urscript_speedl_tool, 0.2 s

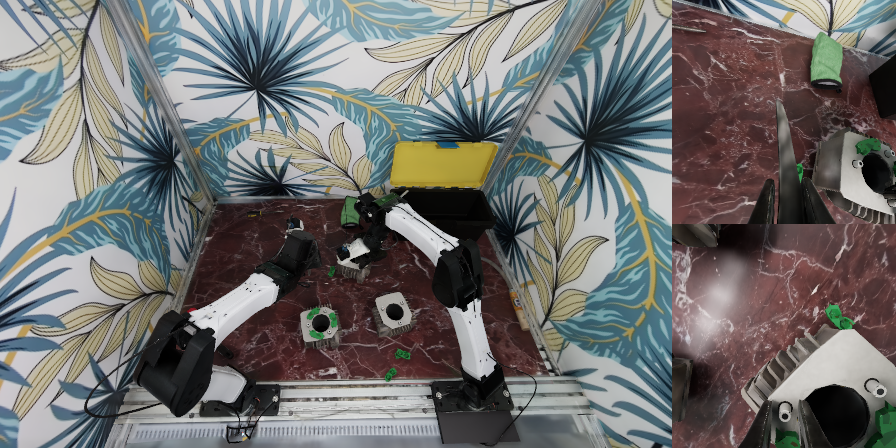R 86 772 459, -29 94 -18, -48 2 88, 19. L -73 717 472, 17 62 77, 95 -30 3, 17. Camera 880, 1 78 62, 100 -1 0

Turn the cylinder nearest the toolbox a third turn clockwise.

speedl(in_tool([0.000, 0.000, 0.000, 0.00, 0.00, 0.00]), a=5) # right
rq_move(202) # right
speedl(in_tool([0.000, 0.000, 0.000, 0.00, 0.00, 0.00]), a=5) # left
rq_move(255) # left
